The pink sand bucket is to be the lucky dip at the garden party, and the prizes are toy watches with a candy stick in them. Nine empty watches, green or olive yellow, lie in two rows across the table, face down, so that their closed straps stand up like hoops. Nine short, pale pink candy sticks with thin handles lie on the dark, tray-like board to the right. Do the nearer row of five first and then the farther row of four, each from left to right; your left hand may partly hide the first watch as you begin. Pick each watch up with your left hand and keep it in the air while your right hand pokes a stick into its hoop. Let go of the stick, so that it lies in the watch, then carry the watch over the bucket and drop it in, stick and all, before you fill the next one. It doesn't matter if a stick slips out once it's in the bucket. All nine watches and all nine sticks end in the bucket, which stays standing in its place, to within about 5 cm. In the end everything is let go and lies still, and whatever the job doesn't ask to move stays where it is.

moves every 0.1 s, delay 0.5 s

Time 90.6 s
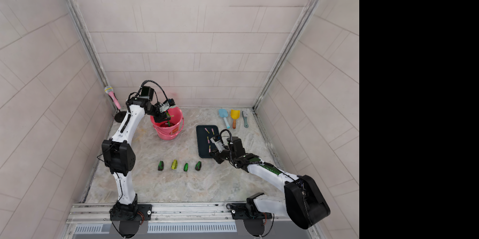C550 R549702355455568557414485450027 L479661402560571537468479592045

R527505503506533495500 L496506507
R523508501504527495500 L497502505
R515503504503519497500 L498499504
R506498506504512498500 L499499503
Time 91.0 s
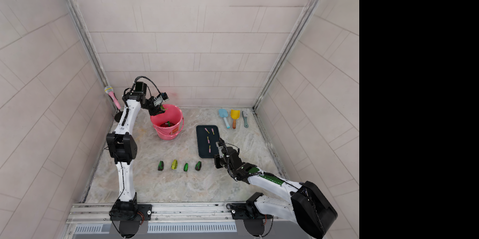C550 R556706353483568571402494481027 L473666412560570539466478591045

R502494508504508500500 L498499503
R500492509505506500500 L498500503
R501493509504505500500 L498501503
R500493509504504500500 L499502501
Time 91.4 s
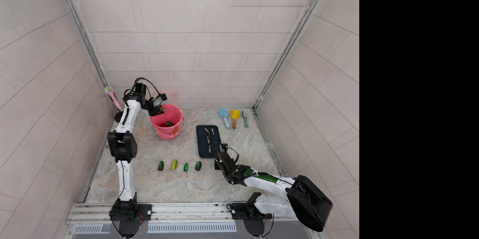C550 R562710351504568573400501505027 L473668413561569539466479591045

R500493509504504500500
R500493509504504500500
R500494507504503500500
R500496505503502501500
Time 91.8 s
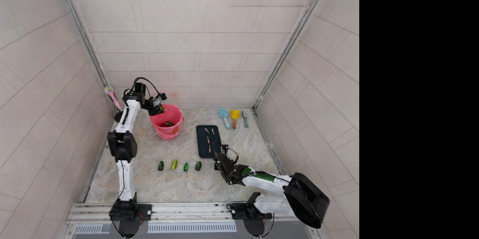C550 R562710351507568573400502509027 L472667414562568539466477591045

R499497503
R499498502
R499499501
hold
